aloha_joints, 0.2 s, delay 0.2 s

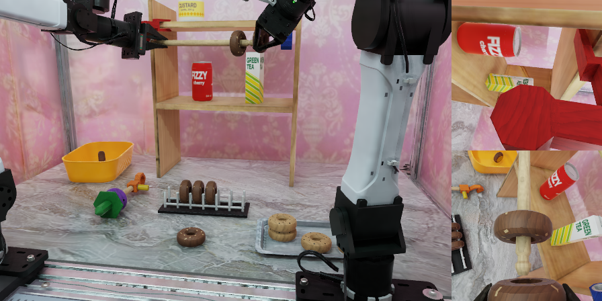R joints 20 82 102 -59 -19 -54, 335 -130 384, 58 55 -60, 81 -30 51, 55. L joints -14 82 75 -3 25 -89, 425 121 378, 75 -64 -16, 16 -7 99, 13. Camera -508 -185 358, 96 15 -25, 16 -99 0
[-0.248, 1.430, 1.307, -0.049, 0.438, -1.549, 0.14, 0.340, 1.433, 1.786, -1.035, -0.333, -0.950, 0.58]

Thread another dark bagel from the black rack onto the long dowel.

[-0.248, 1.430, 1.307, -0.049, 0.438, -1.549, 0.00, 0.341, 1.430, 1.778, -1.039, -0.332, -0.950, 0.45]
